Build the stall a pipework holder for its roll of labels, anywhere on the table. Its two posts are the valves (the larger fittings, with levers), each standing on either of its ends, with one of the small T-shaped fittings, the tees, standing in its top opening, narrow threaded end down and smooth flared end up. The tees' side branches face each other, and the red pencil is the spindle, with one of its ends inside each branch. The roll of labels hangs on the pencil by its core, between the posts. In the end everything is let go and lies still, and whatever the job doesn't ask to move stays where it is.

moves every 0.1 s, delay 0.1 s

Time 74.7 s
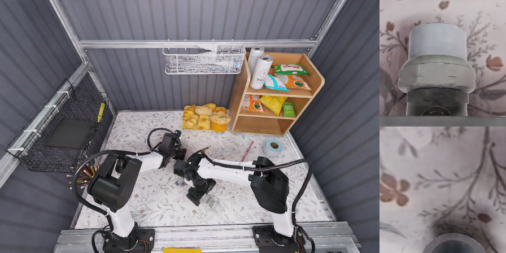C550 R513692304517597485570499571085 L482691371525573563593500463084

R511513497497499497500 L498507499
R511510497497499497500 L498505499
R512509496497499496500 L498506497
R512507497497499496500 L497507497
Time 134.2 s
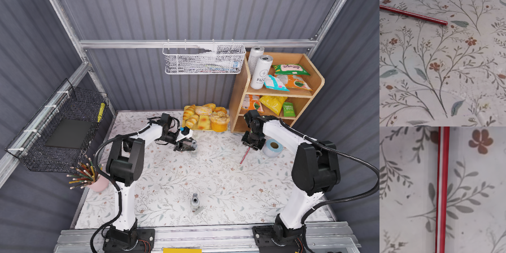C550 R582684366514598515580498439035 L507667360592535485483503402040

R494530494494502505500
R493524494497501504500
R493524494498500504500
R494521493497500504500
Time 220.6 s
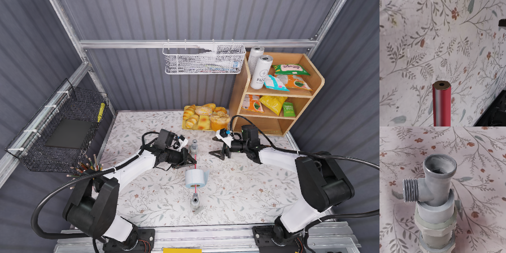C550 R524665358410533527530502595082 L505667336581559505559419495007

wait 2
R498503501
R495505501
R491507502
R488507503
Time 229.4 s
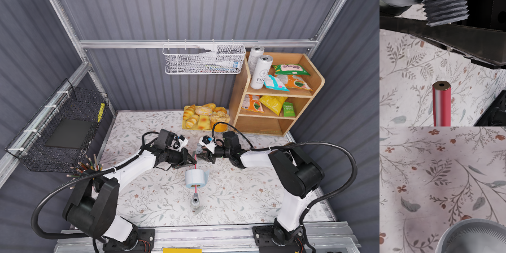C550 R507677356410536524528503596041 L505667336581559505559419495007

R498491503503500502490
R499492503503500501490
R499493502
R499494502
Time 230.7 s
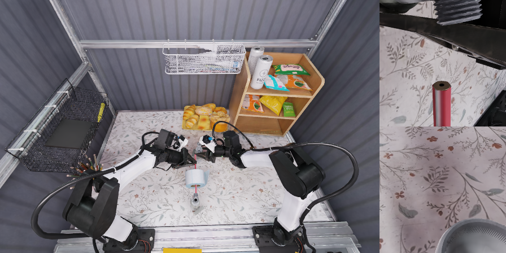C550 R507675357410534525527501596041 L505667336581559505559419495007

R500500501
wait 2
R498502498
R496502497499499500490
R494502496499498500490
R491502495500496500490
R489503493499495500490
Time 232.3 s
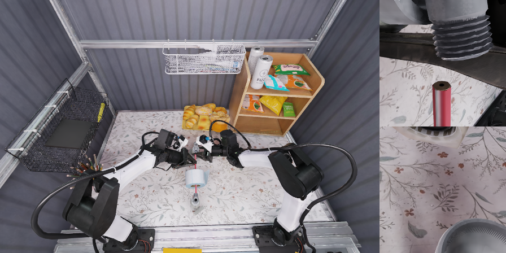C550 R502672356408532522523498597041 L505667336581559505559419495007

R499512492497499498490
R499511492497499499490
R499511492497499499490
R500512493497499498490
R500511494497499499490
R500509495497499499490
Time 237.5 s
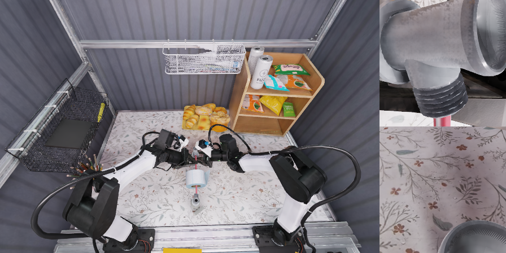C550 R501674349408534520522500598041 L506667336581559504559419494007

R501507502503500500490 L499505501497499501494
R501508502 L499506501496499501494
R500510502503500499490 L499507502495499501494
R500511502 L499508502494499501494
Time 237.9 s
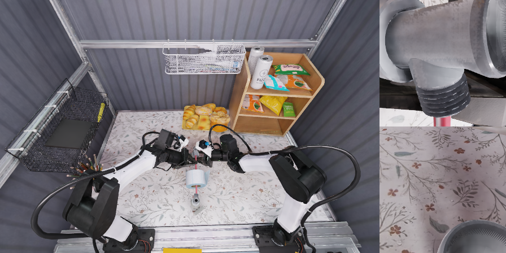C550 R502674350408532521521497598041 L506667336581559504559419494007

R501512502502501499490 L499508502494499501494
R501512502 L499508502494499500494
R501511502 L499508502495499500494
R501510502 L499507502495499500494
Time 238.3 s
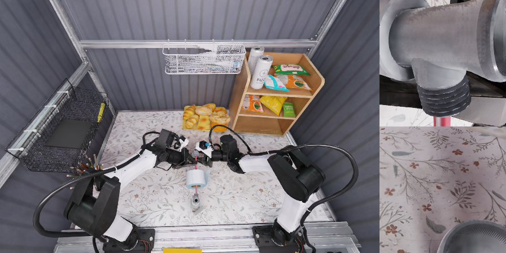C550 R502674350408531522521494598041 L506667336581559503559420495007

R502510502 L499506502495499500494
R502510502499501498514 L499506502496499500494
R501509502 L499506502496499500494
R501507501 L499504501497500500494
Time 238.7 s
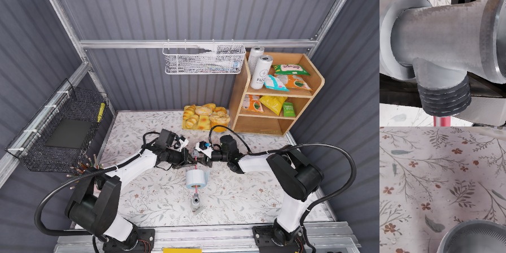C550 R502674350407530522521492598054 L505669336580560503560420499007

R501509500497501498491 L501501500
R502510500496502498490 L503500498
R502510500496502498494 L502501497
R502509500496502497500 L502500496
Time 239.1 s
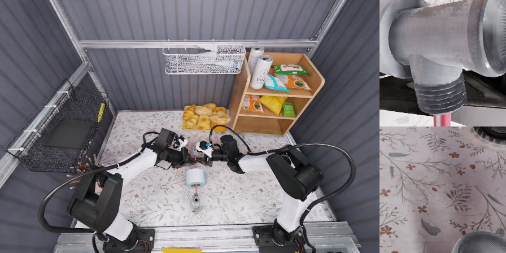C550 R502675351407530522521492597045 L505669337580560503560420500007

R502508500496502498500 L502500496
R502508500497502498500 L502500496
R502507500497501498524 L501500497
R502506499497501498524 L500500498
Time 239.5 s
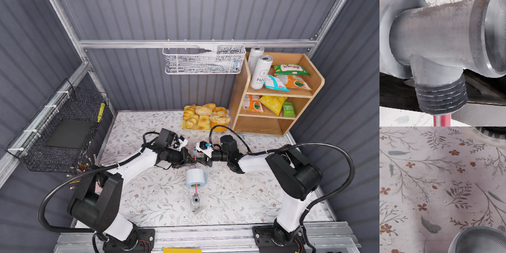C550 R502676351408531522521493597055 L505669337580560503560420500007

R501504499498501498513
R501502500
hold
hold
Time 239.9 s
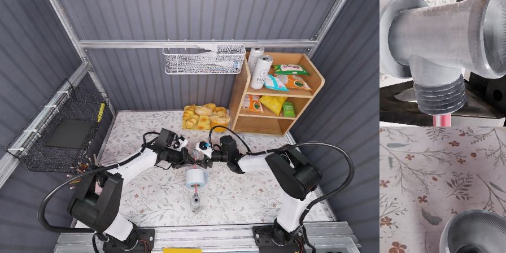C550 R502677351408533523522495597068 L505669337580560502560420499007

R499498499
R499498500
R499498500
R499498499
R499497500
R499498499
R499498500
R499498500
R500498500
R500498500
R500498500
R500498500
R500498500
R500498500
R500498500
hold
hold
R500498500
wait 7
L500500500500499500526
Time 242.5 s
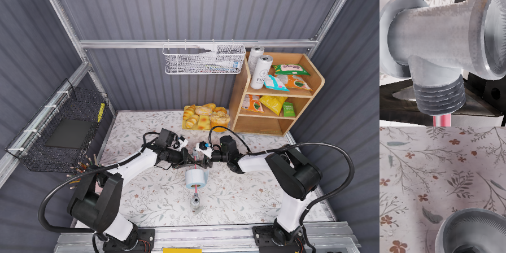C550 R502677351408533523522495597068 L505669337580559502559420499007

L500500500500499500526
L500500501500499500519
L499501501
L498502501
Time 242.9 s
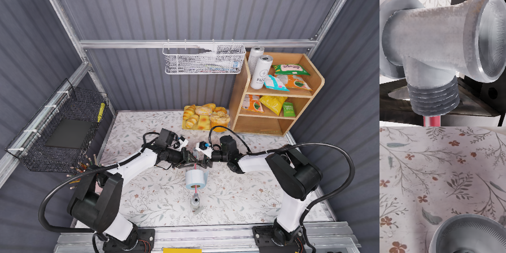C550 R502677351408533523522495597068 L506668336581558501558419500031

L498502501
R502499499 L497501501
R504499499 L495499502
R508497498 L492496502
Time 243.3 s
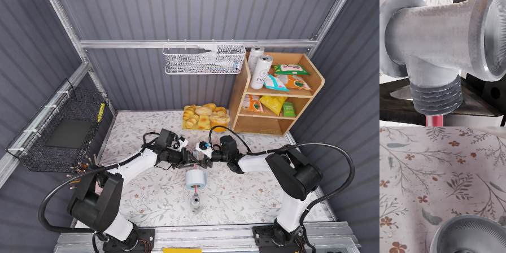C550 R502676351408533523522494597068 L505669336581558501558419500031

R511497498 L490493501
R515495496 L484490502
R520495497 L481486504
R524493495 L478481504
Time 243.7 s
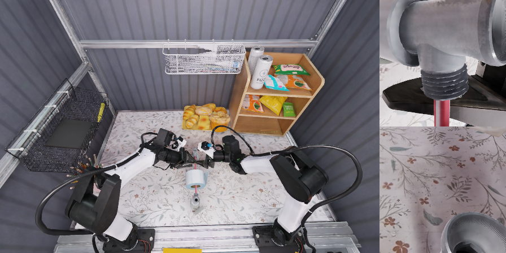C550 R506673350408531524522492597068 L502668336580559502559420502031

R527493493497499499500 L477476503
R530490490496499499500 L474471502502503500500
R533489488496498498500 L472469500501503500500
R535485487495498498500 L469467499501503500500
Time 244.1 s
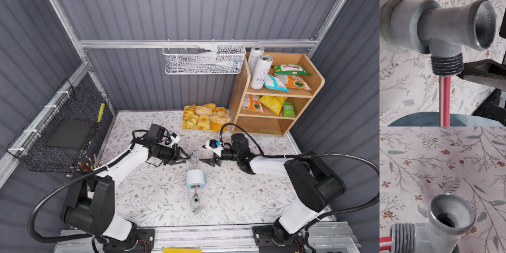C550 R515666349408529526524490597068 L494661339580560504560420501031

R536482485494498498500 L468466496500503499500
R532487485493497497500 L472470493499504499500
R526493484492497497500 L477473491498504499500
R515504487491497497500 L487483490498504499500
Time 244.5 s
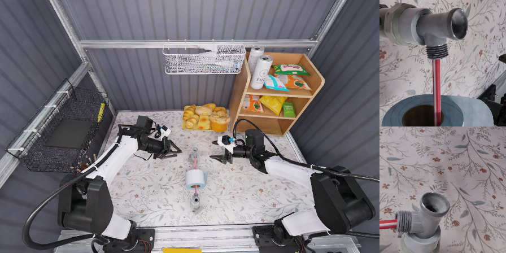C550 R525657347408529527524488596068 L485651341580560505560420499031

R507508491491497498500 L494491490497503499500
R502509495493498498500 L498497492497503499500
R501507497494498499500 L499496495498502499500
R502505499495499499500 L499496497
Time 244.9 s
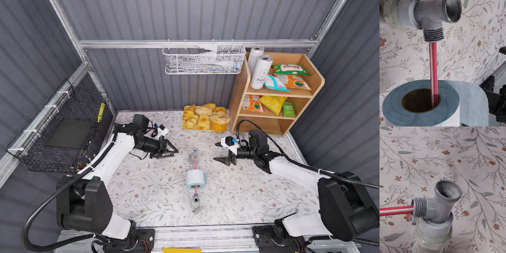C550 R527657345408531524522491597068 L483650339580560503560420499031

R501504500495499499500 L499496499
R501503501496500500500 L499496500
R500503502 L500498501
R500504501
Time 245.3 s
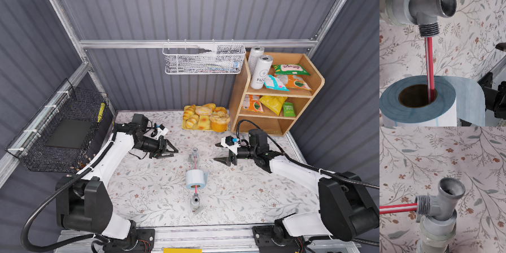C550 R527657344408532523522493597068 L483649339581559502559419498031

R500503501 L500502500
L500502501
L500502501
L500502501
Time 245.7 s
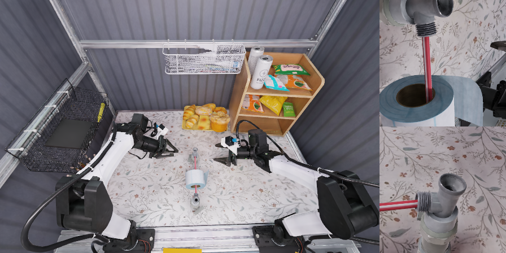C550 R527658344408532522522494597068 L483649339581559502559419499031

hold
hold
hold
R494505502
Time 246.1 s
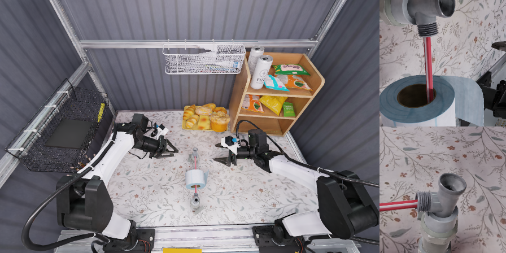C550 R527658344408532522522495597068 L483649339581559502559419499031

R489510503
R480518506
R472523506
R468526508503501499500
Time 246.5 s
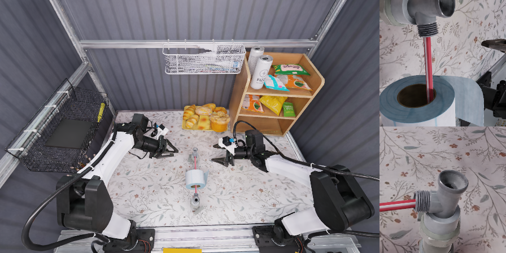C550 R522663345407532520520498598068 L483649339581559502559419499031

R467525510504502499500
R469520513504503500500
R469514515505504501500
R472507516507504501500
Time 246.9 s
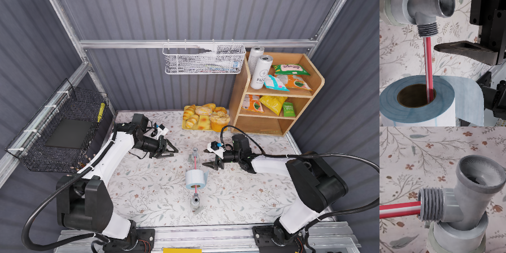C550 R512674346408535517518500598068 L483649339581559502559419499031

R474503515507504501500
R478501513506504501500
R481500511505504501500
R486500509505504501500
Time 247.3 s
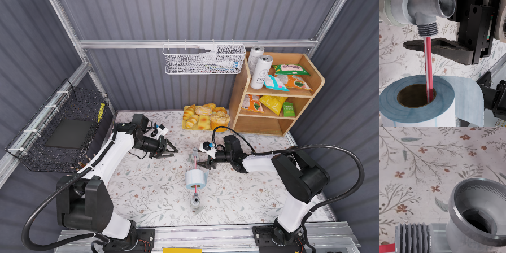C550 R505677349408534519519498598068 L483649339581559502559419499031

R489499508505503501500
R492498507504503501500
R495496506504503500500
R496496504504502500486
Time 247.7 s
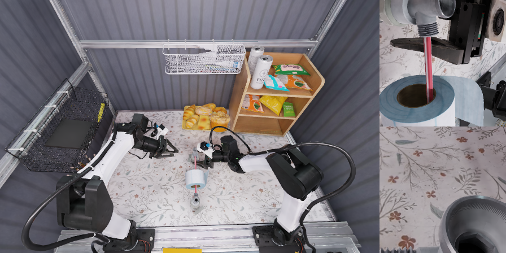C550 R503677350408533520520498598068 L483649339581559502559419499031

R496496503504502500486
R497496503504502500493
R497496503504502500500
R497496503503501500500
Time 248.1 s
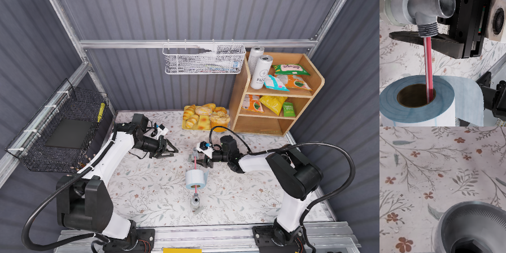C550 R503677350408534521521497598055 L483649339581559502559419499031

R498497502
R499497502502501501491
R500498501502500501491
R500499500501500500495
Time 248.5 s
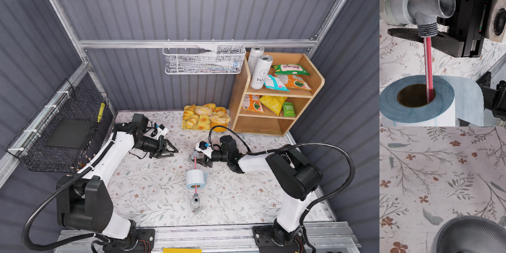C550 R502676351408533522522495597046 L483649339581559502559419499031

hold
hold
hold
R501501500500500500460
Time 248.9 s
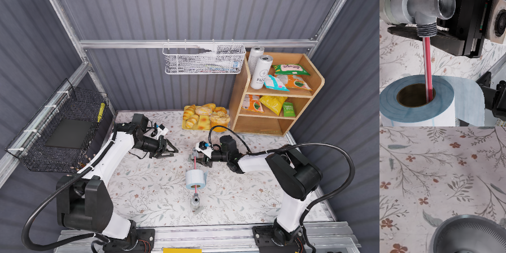C550 R502676351408533522522495597046 L483649339581559502559419499031

R501501500500500500460
R502501501500500500460
R501501500500500500460
R501501500500500500460
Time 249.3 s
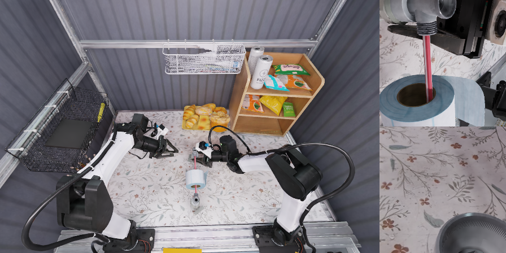C550 R502676350408533522521494598042 L483649339581559502559419499031

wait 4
R500499499
R500498499
R500497500502500500490
R501497501504500500490
R501497501506500500490
R501497502507500500490
R501498502507500500490
R501499503507501500490
R500500502505501500490
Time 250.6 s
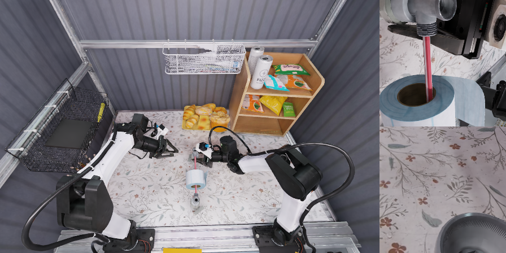C550 R502676350408532523521490597042 L483649339581559502559419499031

R500501502504500500490
R500501503503500500490
R500501503
R500501502
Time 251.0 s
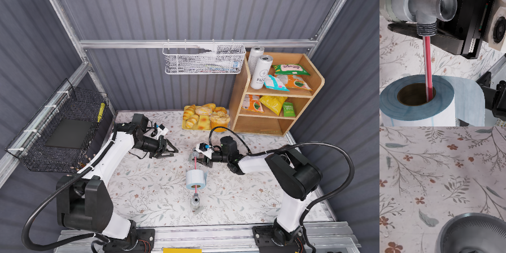C550 R502676351408531524521488597042 L483649339581559502559419499031

hold
hold
hold
hold
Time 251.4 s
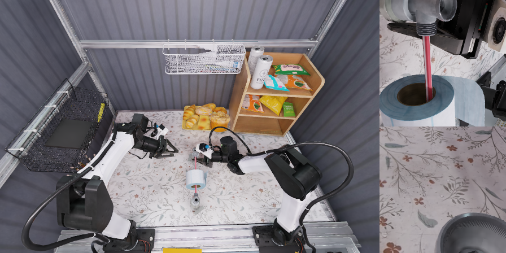C550 R502676351408531524521487597042 L483649339581559502559419499031

hold
hold
R500501500500501500514
hold
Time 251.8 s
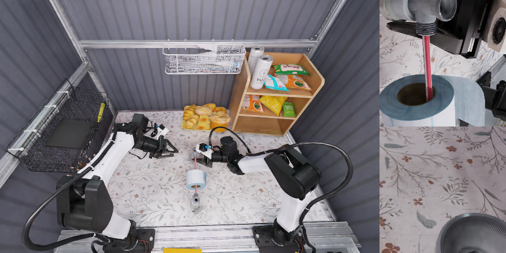C550 R502676351408531524521486597042 L483649339581559502559419499031

hold
R501502499498500499491
R501503498498500499490
R500503497498499499494
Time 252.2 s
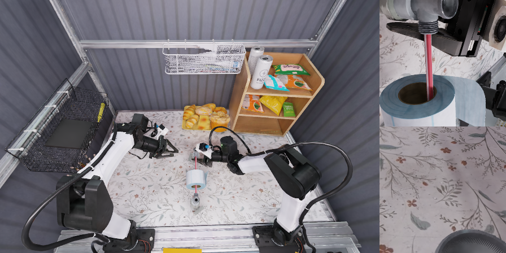C550 R502676352408530526522485596045 L483649339581559502559419499031

R500503497
R501503498
R501503498
R501502498498500499524
R500502498499500500524
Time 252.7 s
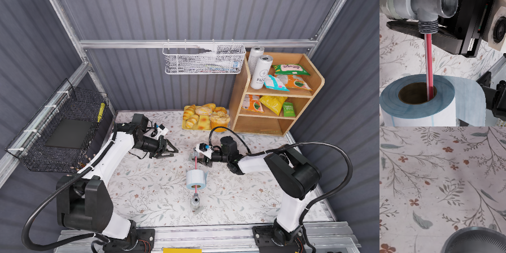C550 R502677351408531525522486597055 L483649339581559502559419499031

R500500499499500500513
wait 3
R502498500
R504498499
R507496498
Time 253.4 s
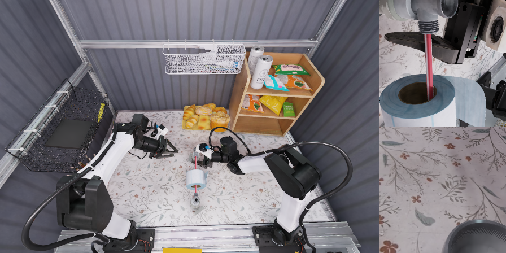C550 R502677351408532525521486597068 L483649339581559502559419499031

R510493497
R515488496
R517481495502499502500
R520476492503498502500
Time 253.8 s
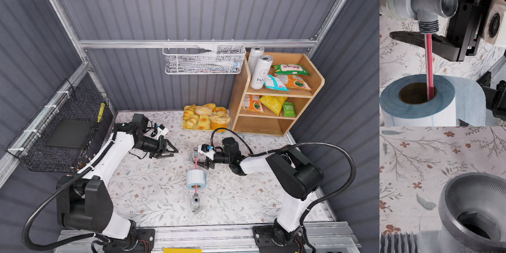C550 R507678350409533526524489597068 L483649339581559502559419499031

R522475491503497502500
R526473489503497502500
R529472487502496501500
R532469485501496501500
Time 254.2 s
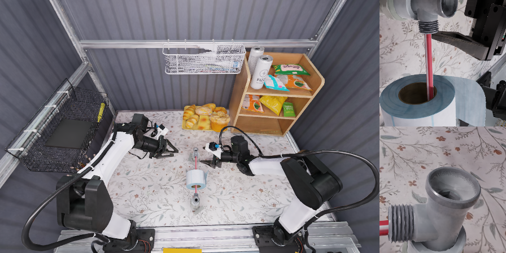C550 R516671349409532528525487596068 L483649339581559502559419499031

R533467483500495501500
R528472483499495501500
R522478482498495500500
R511490484497494500500
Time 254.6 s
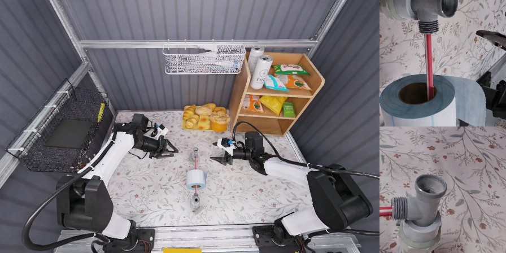C550 R526660348409530530526485595068 L483649339581559502559419499031

R504495488498495500500
R500497492499495501500
R499495494500496501500
R499493496501497501500
